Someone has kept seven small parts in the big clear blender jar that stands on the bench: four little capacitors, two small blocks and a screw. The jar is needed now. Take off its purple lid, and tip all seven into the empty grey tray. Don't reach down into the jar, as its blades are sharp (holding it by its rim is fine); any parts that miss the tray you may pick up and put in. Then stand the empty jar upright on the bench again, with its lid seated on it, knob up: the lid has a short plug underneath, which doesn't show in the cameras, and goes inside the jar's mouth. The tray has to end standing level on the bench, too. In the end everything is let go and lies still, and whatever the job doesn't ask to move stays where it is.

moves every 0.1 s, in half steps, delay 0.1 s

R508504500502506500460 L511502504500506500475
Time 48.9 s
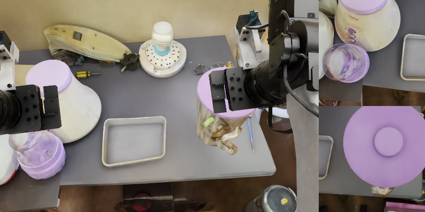C557 R541604323496589546599498512095 L447604313491587549599501516095

R518508500506512501460 L525504509502512498475
R533514500510520502467 L544506515505522497487
R544512505518528502486 L561508520505532495500
R553510508524534501493 L577504525509540494500
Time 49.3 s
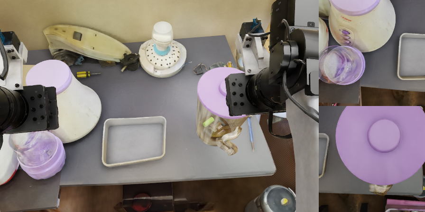C557 R545609322498589545600499505043 L451606315496587549600500508070

R561510512528540501500 L586502529511546494500
R546500515524530501500 L565500521509534496500
R549500518526532501500 L567498521509536494500
R555502521528534501500 L573500524511540494500
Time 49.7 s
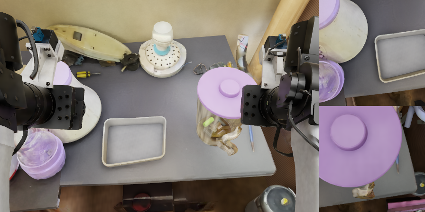C557 R552613322506586551599500489043 L462607318507585551599498489070

R546502515524530501500 L563502521509534494500
R550500516526532501500 L569504522507536493500
R553498519529534500500 L574502527509540494500
R544498515525528499500 L563502523507534493500
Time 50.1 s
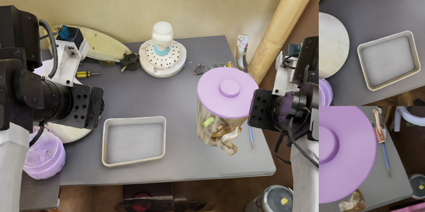C557 R559617322513582556596503473043 L472607322519583552596497471070

R544494517525528499500 L568508526505538493500
R545492519525528499500 L574510527508540491500
R538490516523522498500 L565506523505534493500
R537490511521520498500 L571508524505538493500
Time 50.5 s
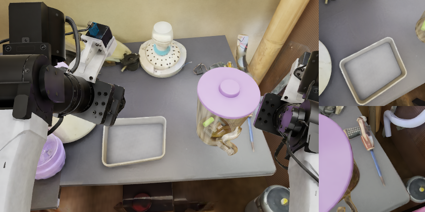C557 R565620322520579558592506461043 L482609325530581550589495455070

R532488512521520498500 L576504527508542491500
R526486511517516497500 L565500521507536493500
R518484512515510497500 L571498522510538492500
R512480511513506496500 L577494525512542490500
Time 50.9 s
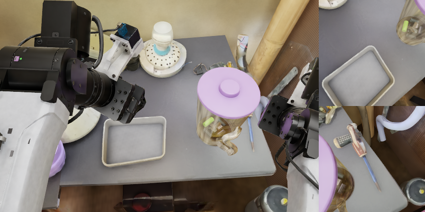C557 R568621323524576560589508455043 L491612328539580545580494441070

R511482508511506496500 L567492521510536492500
R509484506509504498500 L573492524510538490500
R509484506509504498500 L580488526514542491500
R507488504507504497500 L567484521512536490500
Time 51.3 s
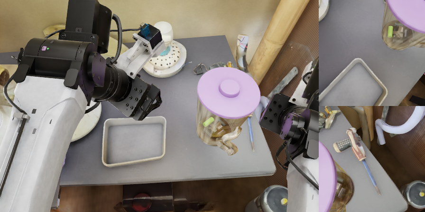C557 R569620323525575562588508454043 L501614332549578538568493427070

R503490505 L573488523512540490500
R502494502 L579488524512542490500
L566486519512536490500
L576490519510540490500
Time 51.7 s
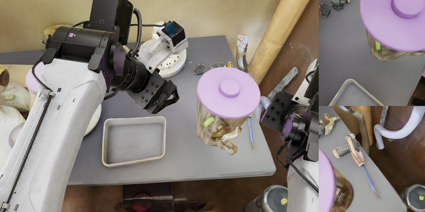C557 R569619324527573563588508453043 L511615336557576531554494416070

L578492519511542488500
L566488517508536489500
L573494512508540489500
L571492512508540489500
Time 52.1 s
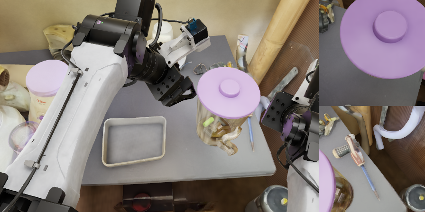C557 R570619323527573563588508453043 L520616340563573524540496408070

L564490506506536491500
L561496502502530492500
L551498498500524492500
L549496499500522492500
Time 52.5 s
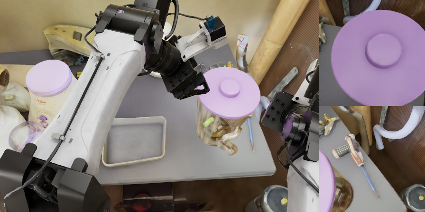C557 R570619323527573563588508453043 L529616343568571518527499404070

L543496498499518494500
L537496497497514495500
L532496494497510495500
L530496494495508495500
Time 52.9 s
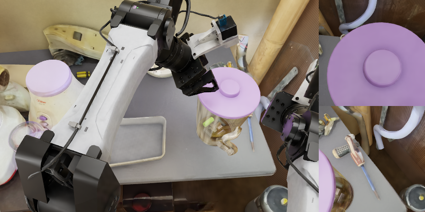C557 R570619323527573563588508453043 L534617344569570515521500402070

L528498493495506495500
L527498497495504495500
L527498497495504495500
L524496501497502495500
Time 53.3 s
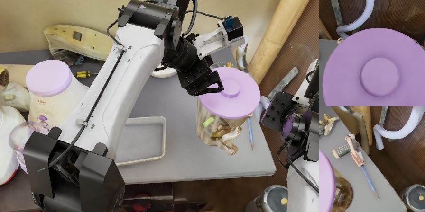C557 R570619323527573563588508453043 L536617344570571514520500402070

L518494500
L515494499
L510494500
L510494500
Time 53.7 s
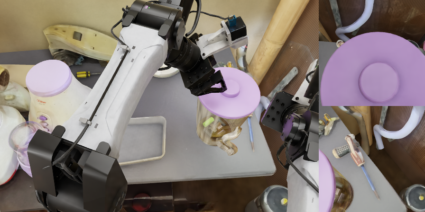C557 R570619324527573563588508453043 L537617344570570514520499402070

L510494500
L509496498
L507498495
L505500495
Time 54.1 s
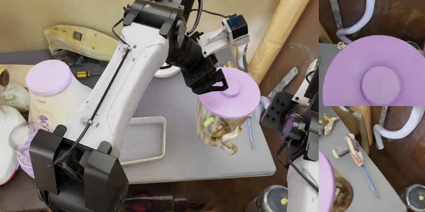C557 R570619324527573563588508453043 L538617345571570514519499402070

L503500496
hold
hold
hold
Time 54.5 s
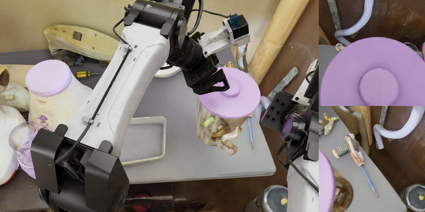C557 R570619323527573563588508453043 L539617344571569513519498402070

hold
hold
hold
L516508499500502500494
L533514500500502500494
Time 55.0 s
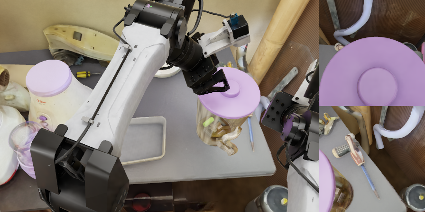C557 R570619323527573563588508453043 L539617344571569512519498402068

L540528502
L537534507
L524536511
L516538513
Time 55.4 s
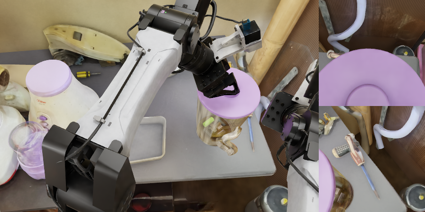C557 R570619323527573563588508453043 L546620342572568509516497401065

L507532514
L504530513
L500532512
L496534511
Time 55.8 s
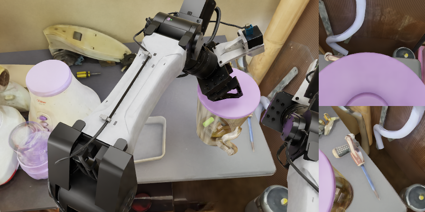C557 R570619323527573563588508453043 L547623343573568509516496401065

L496532509
L496530509503498505500
L496522509506498503500
L496518509506498503500
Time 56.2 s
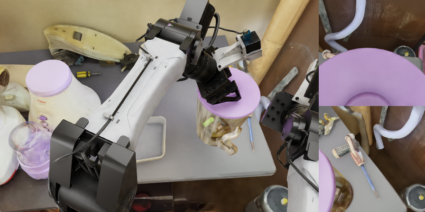C557 R570619323527573563588508453043 L548626343573568509516496401065

L495516507
L495512505
L495512505
L493512505
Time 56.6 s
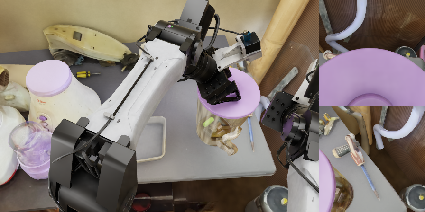C557 R570619323527573563588508453043 L548627344573568510517496401065

L493508503
L495500503
L496500501
L494500499
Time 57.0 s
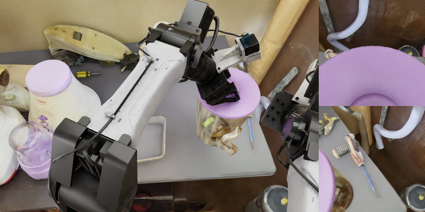C557 R570619323527573563588508453043 L548628345572568511517498401065

L494500497
L494500497
L496500497
L497500495
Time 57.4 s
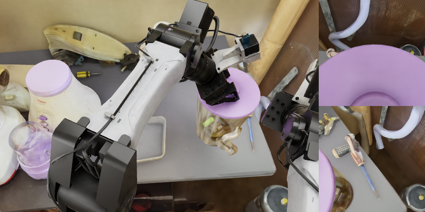C557 R570619323527573563588508453043 L547628345572569512517499402065

L499498496
L499500496
hold
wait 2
L500498498498500500460
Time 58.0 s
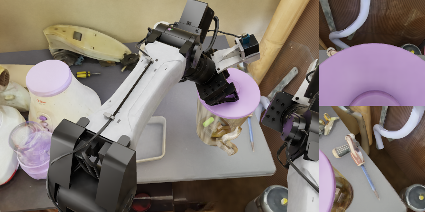C557 R570619323527573563588508453043 L547628344571569512518499402065

L500500498498500500460
L500498500498500500460
L500498500498500500460
L502498500498500500460
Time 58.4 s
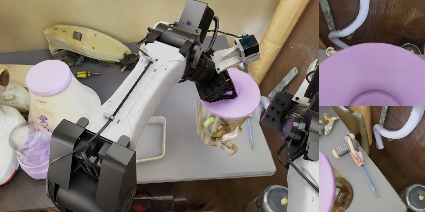C557 R570619323527573563588508453043 L547628344571569512517499402047

L506482503503500496490
L507468504505502495490
L507458505505502495490
L509450508507502495490
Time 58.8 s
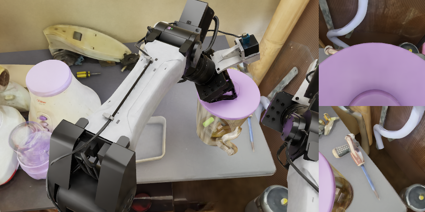C557 R570619323527573563588508453043 L546626343571570511517497402047

L508442510507502493490
L506446509505502495490
L482450511503498496490
L457454514500496498490
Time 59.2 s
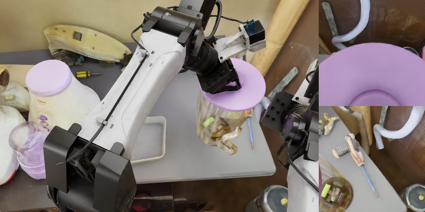C557 R570619323527573563588508453043 L546616343572568513517501402047

L459472510
L442478515501490496490
L435482512501486496490
L423478509503482494490
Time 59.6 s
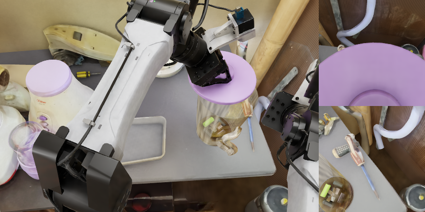C557 R570619323527573563588508453043 L537615345569571515524497403047

L443468509507486493490
L441466509509486494490
L436472512509484494490
L422482513507480495490
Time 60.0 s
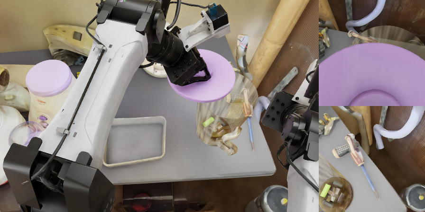C557 R570619323527573563588508453043 L526612345568571521532497405047

L438482516507484493490
L439478519509484494490
L435478518509484494490
L421478517509480496490
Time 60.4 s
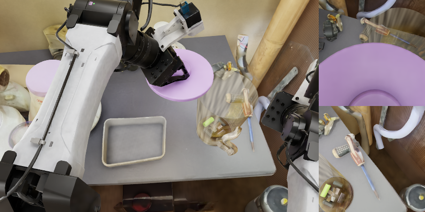C557 R570619323527573563588508453043 L515612346565571527542496409047

L438478516511484494490
L440478513511484496490
L436480512509484496490
L424478516509480496490
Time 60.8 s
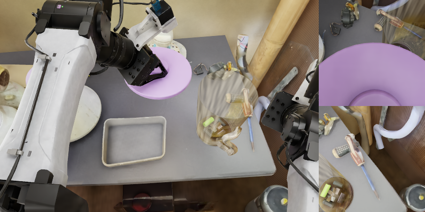C557 R570619323527573563588508453043 L503611347562571534552496414047

L436480516509484496490
L437482510509484498490
L435484510507484497490
L421484509507482497490
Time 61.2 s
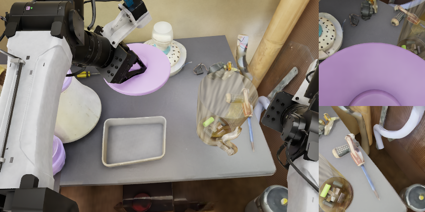C557 R570619323527573563588508453043 L491610348557571541561496421047

L435484510509486498490
R492504509 L437482510509486498490
R483508515 L437480510511486498490
R477510522 L425478510509484498490
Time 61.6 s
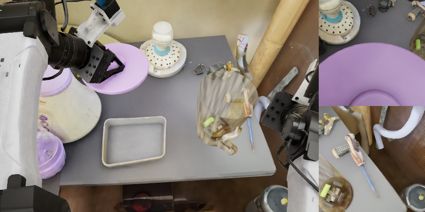C557 R569619324527573563588508453043 L480610349552572546570495428047

R484508517 L439478510511488498490
R483512523 L447476512511490498490
R480514527 L457474514513492498490
R475518532 L454474515512492500490
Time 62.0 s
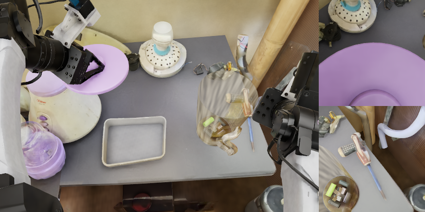C557 R564620327526573563589508455043 L469610349548572550576495435047

R482518527 L454478517512492500490
R490516518 L466480518510496500490
R491516515 L474484519510496500490
R491518513 L476488520508498500490
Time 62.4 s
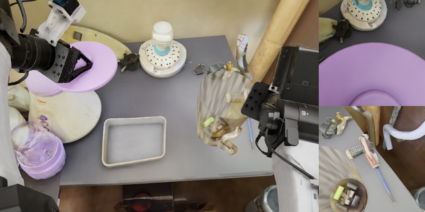C557 R561621331526573563589508454043 L464608349545571554579496439047

R491518513 L474492519508498500490
R491520513 L474492519508496500490
R491522513 L474492519508498500490
R489520512 L476490520508498500490
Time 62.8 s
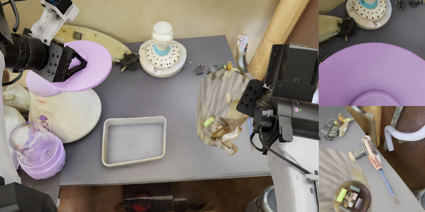C557 R560621333526573563588508454043 L461608349543571555581496441047

R492520511 L478490520508498500490
R495518505 L484492521508500500490
R500516502 L488492518508500500490
R500516500 L490492518508502500490
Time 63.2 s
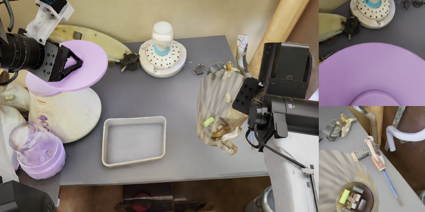C557 R559621334527573563588508454043 L459608349543572555582496442047

R500516500 L490492518508502500490
R500516502 L490492518508502500490
R500514500 L492492519508502500490
R500508502 L493492517508502500490
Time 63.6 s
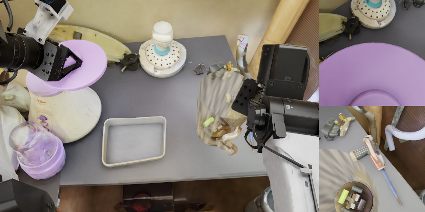C557 R559623334527573563588508453043 L458608350542571556582496443047

L497492514508502500490
L498492510506502499490
L501494506
L499496504
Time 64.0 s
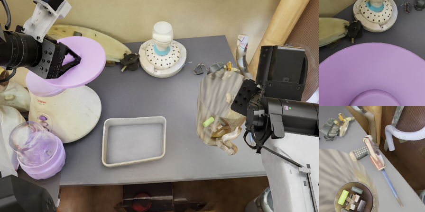C557 R559623334528573563588508453043 L458607352543569557581498442047

L500500502
hold
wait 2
R503512507
R506526513
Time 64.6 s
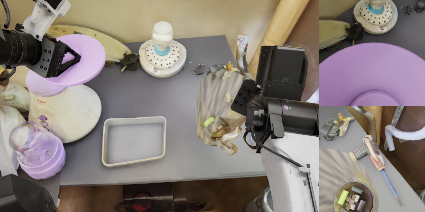C557 R559624334528573563588508453043 L458607352544569558581498442047

R509542524
R514546531
R515532529
R512520531506498499500
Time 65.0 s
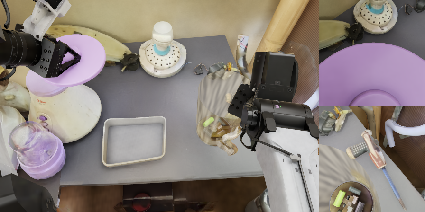C557 R559633337527575560588507452043 L458607352544569558581498442047

R513512529508498500500
R511512527506496499500
R510514520
R507508516
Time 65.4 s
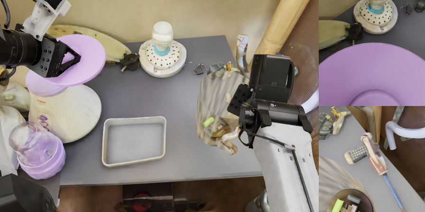C557 R561636341528574561588507452043 L458607352544569558581498442047

R505506515
R506506513
R507510514
R507512514
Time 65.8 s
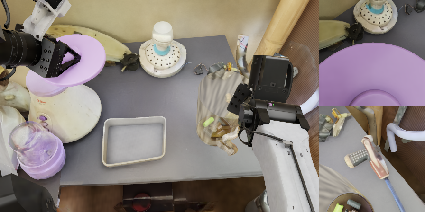C557 R561638342528573562588507453043 L458607352544569558581498442047

R506508509
R505504507
R503498505
hold
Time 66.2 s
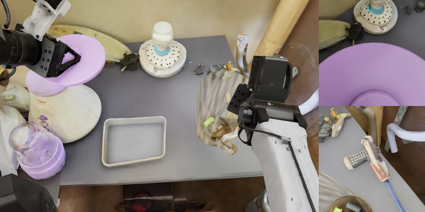C557 R562639343528573562588507453043 L458607352544569558581498442047

hold
hold
R502500500500498500460
R500500500500498500460
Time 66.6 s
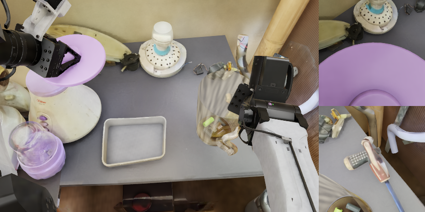C557 R562639343527573563588508453020 L458607352544569558581498442047

R500500500502500500481
R500500500500500500486
R500500498500500500486
R500500498500500500486
R500486500
R500474500
R500460500
R500448502
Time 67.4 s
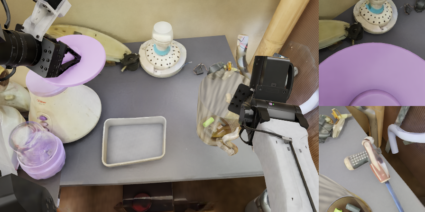C557 R562639343527574562589507454015 L458607352544569558581498442047

R501448504
R502450511508500500490
R503452515512500500490
R503452517515500499490
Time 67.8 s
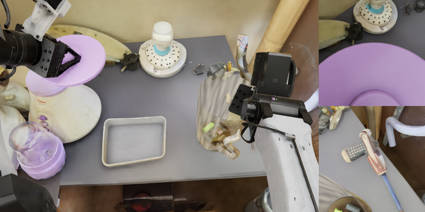C557 R562638341526577559589505454015 L458607352544569558581498442047

R502452519515500499490
R502452519515502499490
R502454519515502499490
R502460519515502499490
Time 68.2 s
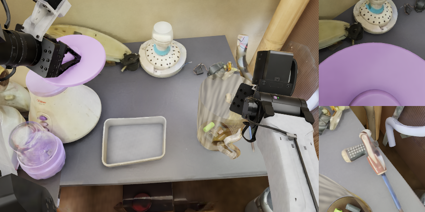C557 R562636342526576560589505454015 L458607352544569558581498442047

R502474513510502500490
R501484506508502500490
R499488506506502501490
R499488506506500499490
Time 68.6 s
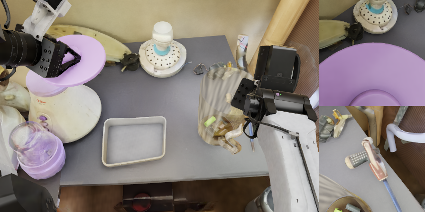C557 R562634343526575561589506454015 L458607352544569558581498442047

R501488504
R501488504
R502492502
R500496502
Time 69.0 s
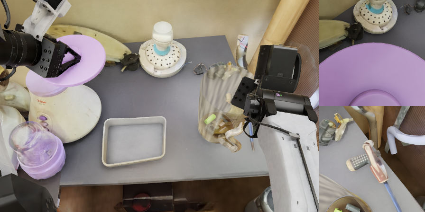C557 R562633344527573563589507454015 L458607352544569558581498442047

hold
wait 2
R496494501499496496490
R493486505498490489490
R487472506500482482490
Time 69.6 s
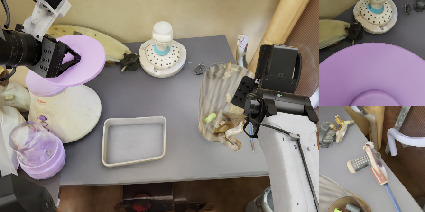C557 R562632344527573563589507455015 L458607352544569558581498442047

R480460508499474475490
R474454509496468469490
R472452507495464462490
R471458504492464460490
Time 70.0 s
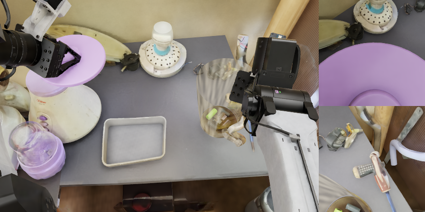C557 R559624347526568569595497468015 L458607352544569558581498442047

R469466500490464457490
R469472500488464455490
R469476500489464453490
R469482502489466453490
